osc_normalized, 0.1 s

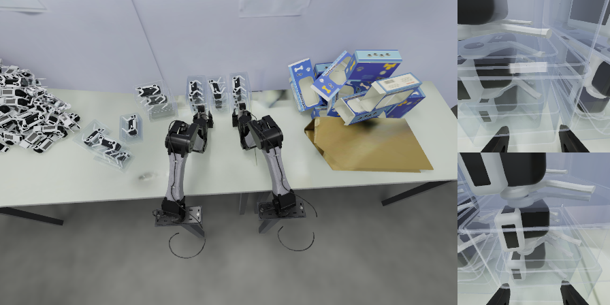R 551 -86 41, 98 8 -17, 7 -100 -2, 53. L 552 112 42, 99 -5 -16, -5 -100 1, 52. Camera -194 -6 987, 46 0 -89, -6 -100 -2

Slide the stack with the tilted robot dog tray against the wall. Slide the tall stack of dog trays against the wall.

[-0.064, 0.007, 0.021, 0.002, -0.001, -0.007, -0.13, -0.062, 0.001, 0.022, 0.001, -0.008, -0.005, -0.15]
